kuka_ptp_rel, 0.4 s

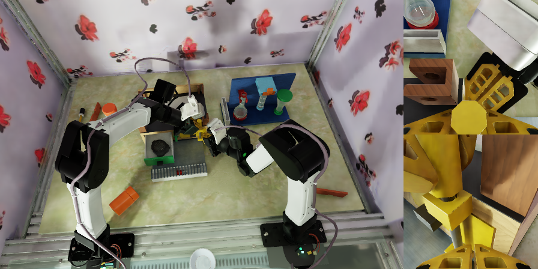R joints 30 111 32 58 -13 -5, 364 -52 46, 67 65 -35, 69 -72 -1, 0. L joints -30 115 85 -27 41 46, 369 -25 110, 4 -77 -64, -100 -5 1, 16. Camera -117 -19 841, 52 -2 -85, -7 -100 -2

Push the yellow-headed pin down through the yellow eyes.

L: PTP_REL {A1 0.00, A2 -0.09, A3 -0.68, A4 0.90, A5 0.37, A6 -0.18}
L: GRIP(0.0)
